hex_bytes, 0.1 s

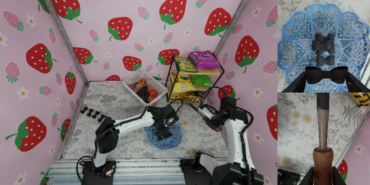R 433 697 336, 8 93 35, 83 -26 49, 30. L 154 759 320, 31 94 11, 32 0 -95, 64. Camera 885, 0 77 63, 100 0 0

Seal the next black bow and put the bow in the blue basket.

7EE8088038007FC822DF67CB81E8AD7F47E08066C8
